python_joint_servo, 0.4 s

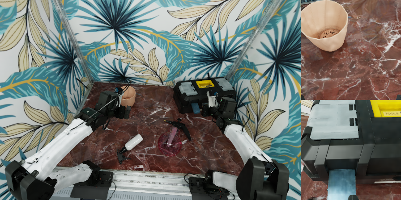R joints -5 72 48 -6 -16 -9, 397 -298 197, 84 19 -51, 22 -98 0, 0. L joints -25 64 59 -36 -8 -8, 315 185 232, 72 -18 -66, -24 -97 1, 94. Camera -101 20 817, 64 1 -77, 6 -100 3
right.servo_j([-0.096, 1.264, 0.839, -0.107, -0.271, -0.162])
right.gripper.move(0.000)
left.servo_j([-0.432, 1.110, 1.021, -0.628, -0.141, -0.139])
left.gripper.move(0.094)

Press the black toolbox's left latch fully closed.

right.servo_j([-0.028, 1.229, 0.826, -0.127, -0.190, -0.113])
left.gripper.move(0.095)
